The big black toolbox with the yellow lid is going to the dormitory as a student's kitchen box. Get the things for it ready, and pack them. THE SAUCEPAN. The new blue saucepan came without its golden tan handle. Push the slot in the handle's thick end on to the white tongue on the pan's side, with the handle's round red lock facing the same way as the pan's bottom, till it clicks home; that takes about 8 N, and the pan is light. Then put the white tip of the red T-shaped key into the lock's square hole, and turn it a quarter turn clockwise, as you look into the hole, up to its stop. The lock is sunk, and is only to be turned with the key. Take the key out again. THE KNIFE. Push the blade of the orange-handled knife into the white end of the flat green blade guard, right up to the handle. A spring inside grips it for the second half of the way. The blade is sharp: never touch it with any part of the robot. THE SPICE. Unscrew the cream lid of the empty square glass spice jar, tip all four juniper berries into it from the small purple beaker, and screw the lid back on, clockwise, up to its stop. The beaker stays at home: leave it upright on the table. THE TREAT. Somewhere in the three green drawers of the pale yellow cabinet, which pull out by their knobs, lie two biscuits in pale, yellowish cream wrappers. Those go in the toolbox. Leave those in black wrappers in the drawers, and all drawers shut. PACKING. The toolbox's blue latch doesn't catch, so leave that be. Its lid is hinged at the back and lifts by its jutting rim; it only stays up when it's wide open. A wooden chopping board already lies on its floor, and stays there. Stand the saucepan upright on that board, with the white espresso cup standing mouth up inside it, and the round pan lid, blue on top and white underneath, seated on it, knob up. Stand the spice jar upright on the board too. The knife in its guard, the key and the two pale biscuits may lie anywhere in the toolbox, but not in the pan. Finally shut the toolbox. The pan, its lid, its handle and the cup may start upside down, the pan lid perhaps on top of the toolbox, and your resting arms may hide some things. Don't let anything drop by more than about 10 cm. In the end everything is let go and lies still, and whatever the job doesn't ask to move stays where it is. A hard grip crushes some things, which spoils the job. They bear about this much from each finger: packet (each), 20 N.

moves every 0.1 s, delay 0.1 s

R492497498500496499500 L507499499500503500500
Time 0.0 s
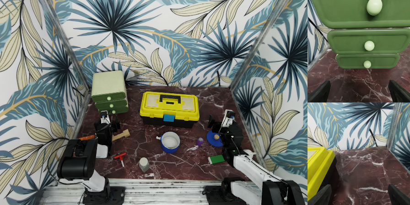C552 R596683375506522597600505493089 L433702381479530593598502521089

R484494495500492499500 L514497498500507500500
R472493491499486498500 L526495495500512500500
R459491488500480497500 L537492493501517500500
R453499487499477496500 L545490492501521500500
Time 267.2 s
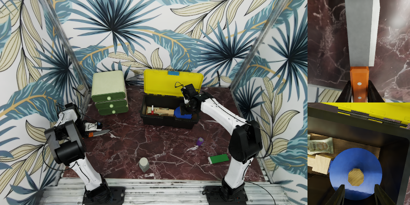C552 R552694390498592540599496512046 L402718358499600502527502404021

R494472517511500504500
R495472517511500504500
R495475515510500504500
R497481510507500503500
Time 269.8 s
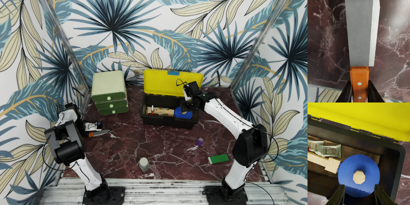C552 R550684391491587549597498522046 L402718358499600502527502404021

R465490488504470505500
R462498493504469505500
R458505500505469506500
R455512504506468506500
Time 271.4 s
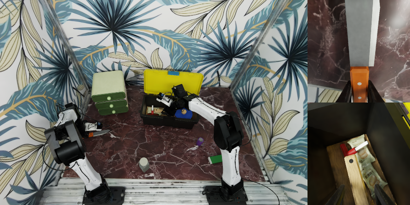C552 R518703397446580526539496592046 L402718358499600502527502404021

R493511493497478503500
R493510491497482503500
R493506490496488503500
R495503491496492504500
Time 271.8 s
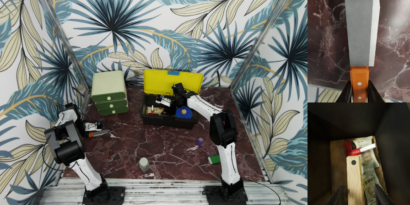C552 R517707398442580517521495598046 L402718358499600502527502404021

R495501493496495504500
R495501495497496504500
R496501496497497504471
R496501497496498504471
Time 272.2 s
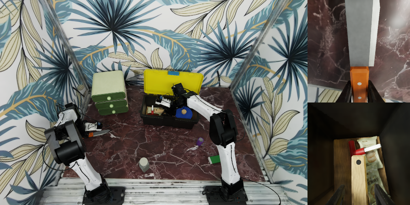C552 R517707397441580514518496598039 L402718358499600502527502404021

R497501497497498503485
R497502498497499502495
R497502498498499501495
R498502498499499501494
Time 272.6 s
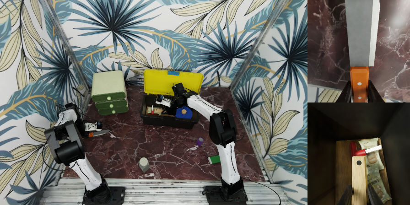C552 R517707396439578512516498599023 L402718358499600502527502404021

R499502500499500500505
R500503501
R500503503500502500500
R501502505
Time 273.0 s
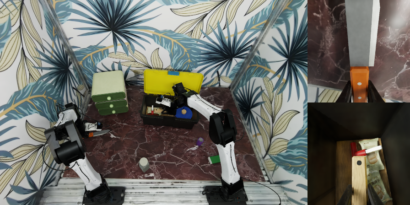C552 R517707397438578511516499599023 L402718358499600502527502404021

R501502507500503500500
R501502509500504500500
R501502510500504499500
R501502510501504499500
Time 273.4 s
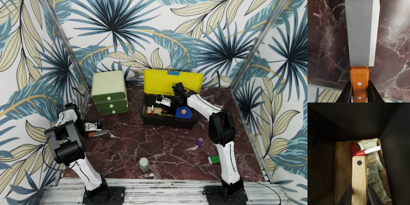C552 R516707397438578511517500599023 L402718358499600502527502404021

R501501510501504499500
R502501509501504499500
R502501509501504499500
R502501507501503499500
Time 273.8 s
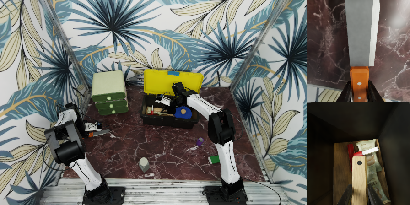C552 R516707398438578511519500598023 L402718358499600502527502404021

R503502507502503499500
R503502506502502499500
R503502506502502499500
R503501506502502499500
R503502506502502499521
R503502505502502498521
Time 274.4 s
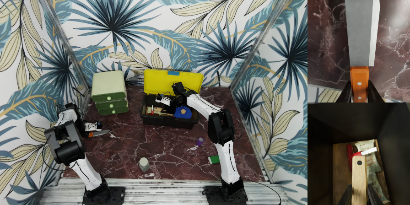C552 R516707399438577512520500598026 L402718358499600502527502404021

R503501503501501498513
hold
R500498497
R500498497
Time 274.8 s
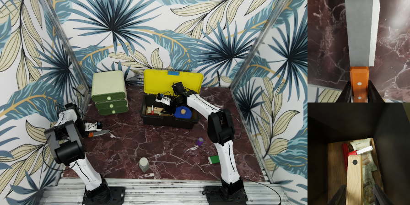C552 R517708401439578515521498598042 L402718358499600502527502404021

R500496497499503500500
R500493497499506500500
R502489497499512500500
R504485497500516500500
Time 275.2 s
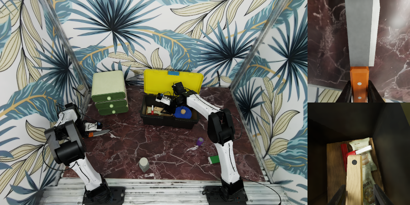C552 R517708401439578516524499597042 L402718358499600502527502404021

R506481496500520499500
R506476496501523500500
R504472497502523501500
R502466499505523502500
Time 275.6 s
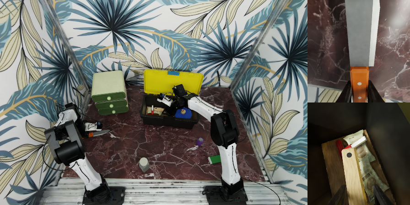C552 R520708399446581524542502591042 L402718358499600502527502404021

R500466499505520503500
R500470498504517503500
R499475500504511503500
R498479501504507502500
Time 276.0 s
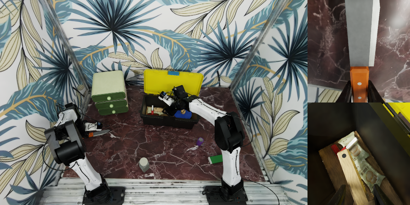C552 R521704399452581534558501581042 L402718358499600502527502404021

R497481501505504502500
R496481500505502502500
R495480499505500503500
R494479499505499503500
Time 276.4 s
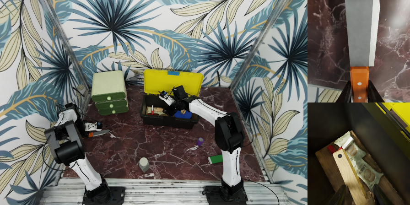C552 R522704399454581536563501578042 L402718358499600502527502404021

R495481500505499503500
R496486500504499502500
R498495500
R500502499
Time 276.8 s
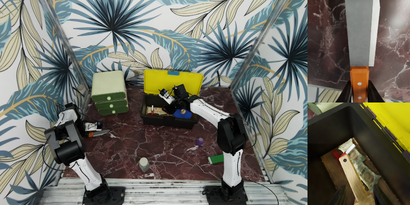C552 R520698399451578540562499578042 L402718358499600502527502404021

R501505499
R501504499
R500502500
hold
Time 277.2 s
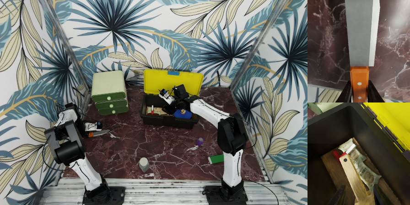C552 R520698399451578540562499578042 L402718358499600502527502404021

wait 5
R506493497499498497510
R511485494498495495510
R524474486497490491506
R534464479497486488500
R541466471497484487500
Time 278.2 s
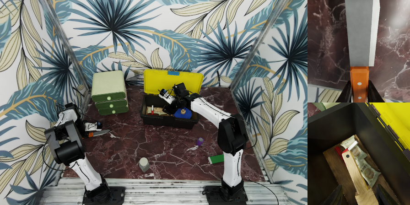C552 R523696397454581535557497582052 L402718358499600502527502404021

R543470465496483487500
R540478461495483488500
R538486460494483488500
R538491459494484489500
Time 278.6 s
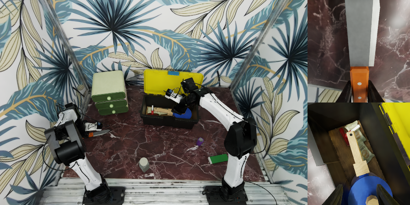C552 R535687390460587528545492589052 L402718358499600502527502404021

R538493458495484489500
R529497466495488492500
R529502465495488491500
R532506465495488491500
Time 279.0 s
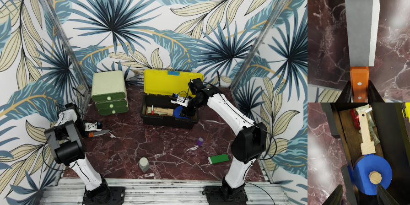C552 R544684381465591522532490594052 L402718358499600502527502404021

R538508459494488489500
R531504468496491491500
R530504468496491491500
R531508466496490491500
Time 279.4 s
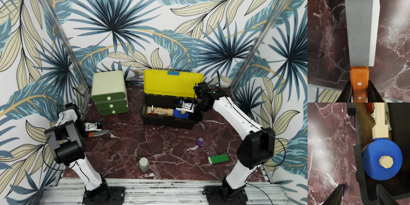C552 R552686372470594516522490597052 L402718358499600502527502404021

R537512461495489490500
R531509468495491492500
R529508469496491492500
R529511467496491492500
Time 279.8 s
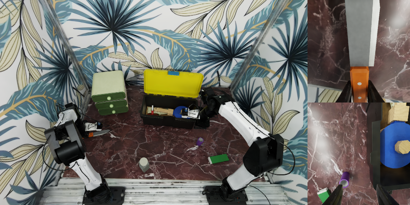C552 R561688363476596512513491599052 L402718358499600502527502404021

R534515460495490491500
R528511468496492492500
R527511469496492492500
R528515467495491492500
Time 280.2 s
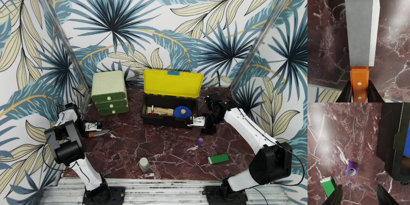C552 R569692355482598510505491600052 L402718358499600502527502404021

R533519462495491492500
R526513470496493493500
R525513471497492494500
R525516470496492493500
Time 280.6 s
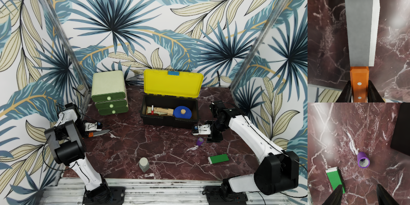C552 R577696346487599507497493600052 L402718358499600502527502404021

R531521462495491492500
R524516470495493494500
R522515472496493494500
R520516474496493495500
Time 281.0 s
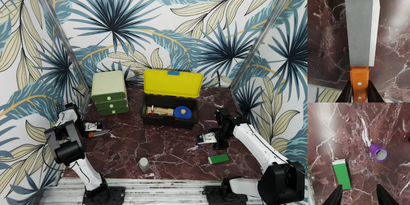C552 R584701338493600505491494599052 L402718358499600502527502404021

R521518471496494495500
R519515474496494495500
R514511480496495496500
R512510483496496497500
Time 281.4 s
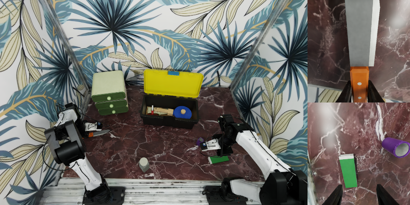C552 R589706332497600504486495599052 L402718358499600502527502404021

R511509483496497497500
R510509483496497498500
R509507484496497498500
R508507484495498498500
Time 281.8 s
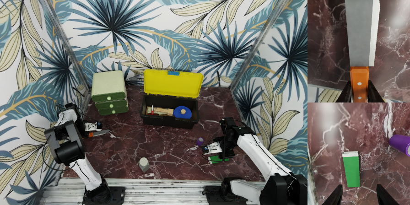C552 R592708330498600505483495598052 L402718358499600502527502404021

R508508484495498498500
R508508483495498498500
R507506485495499498500
R505504487495499499500
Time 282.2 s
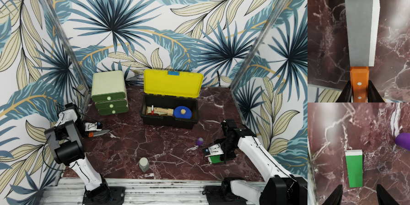C552 R593710328499600504482496598052 L402718358499600502527502404021

R504503489495499499500
R503503489495499499500
R503503488495500499500
R503503488495500499500
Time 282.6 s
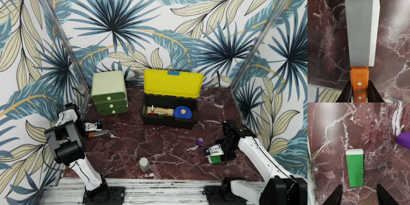C552 R594710328500600505481495598052 L402718358499600502527502404021

R502503489495500499500
R501501491496500500500
R501501493
R501500495
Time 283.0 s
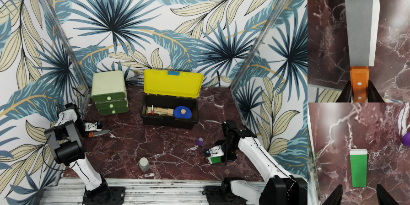C552 R594710326501600502481498598052 L402718358499600502527502404021

R500500498
hold
hold
hold
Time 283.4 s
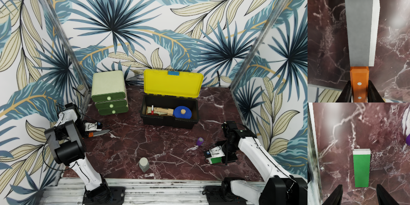C552 R595711325501600500481500598052 L402718358499600502527502404021

R500505502
R500511503
R501521505501499500500
R502528508
R502532510503499500500
R502532513504499500500
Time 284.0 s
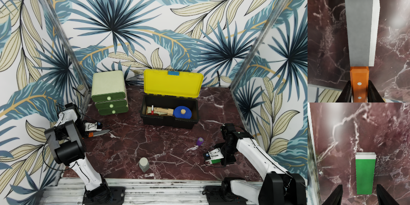C552 R595717323501600497480503598052 L402718358499600502527502404021

R501527514505499500500
R501522514505500500500
R500515513506500500500
R500513510504500500500
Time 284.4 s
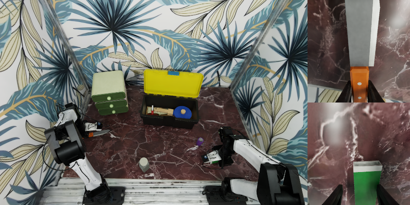C552 R595725325501600499479501598052 L402718358499600502527502404021

R501511505
R501508501
R501503504
R500502504
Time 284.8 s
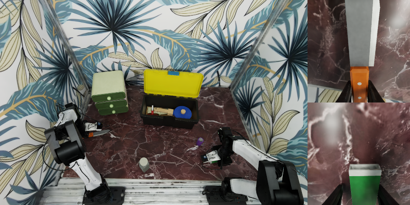C552 R595727326500600500479500598052 L402718358499600502527502404021

R500502503
R500502502
R500502501501500500460
R500501501500500500460
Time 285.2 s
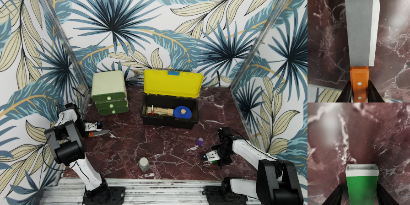C552 R595727326501600501479499598045 L402718358499600502527502404021

R500501500500500500464
R500501500500500500463
R500501500500500500463
R500496500
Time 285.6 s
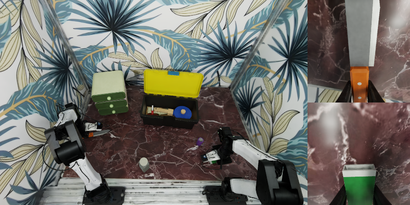C552 R595727327501600501479499598038 L402718358499600502527502404021

R500491500
R500483500
R500475500
R500471502
R500472502
R500481498
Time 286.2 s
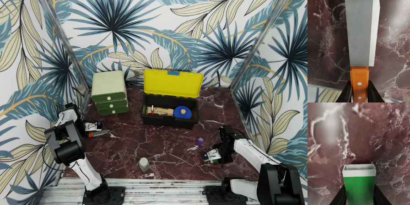C552 R595723327501600502479498598038 L402718358499600502527502404021

R500487497
R500490498
R500491500
R500490502
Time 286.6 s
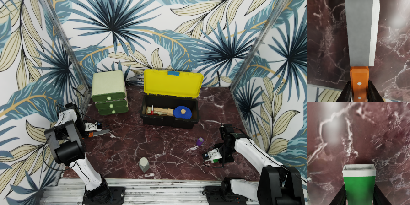C552 R595721326500600500479500598038 L402718358499600502527502404021

R500490503
R500492503
R500495502
hold
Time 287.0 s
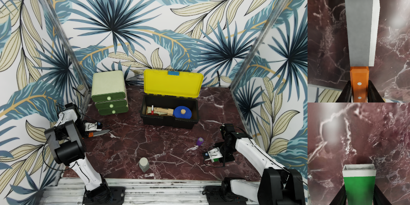C552 R595719327500600501479499598038 L402718358499600502527502404021

hold
hold
hold
hold
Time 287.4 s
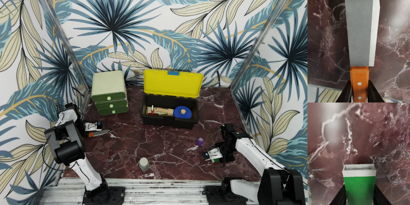C552 R595718326500600501479499598038 L402718358499600502527502404021

R497498498499502502490 L506495501503502499490
R494495494497504504490 L512490501506504498490
R487491489493508509490 L522482501511508496490
R480487485489511513490 L531473504516512494490
R474485482486514516490 L537467507521516493490
R470485479484516518490 L541467509523518492490
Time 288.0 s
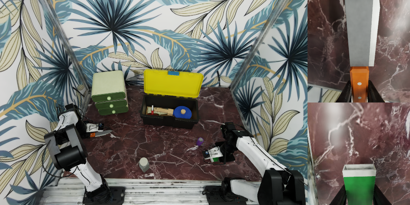C552 R593715325495600497484502599038 L408714357502600509521509403021

R476491481486513514490 L530478508517514493490
R473490481485513515490 L531480509517514493490
R469487482484514516490 L534479509518515492490
R464483483482516519490 L542475507521517491490
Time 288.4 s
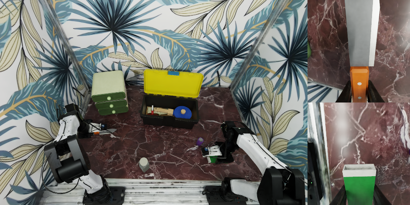C552 R587711321482598488495512599038 L417707358510596525509524403021

R461481483482517520490 L544468508524518490490
R458481482481517520490 L545468509525518490490
R457480483480517521490 L545469509525518489490
R467485487484514516490 L534478509519514491490
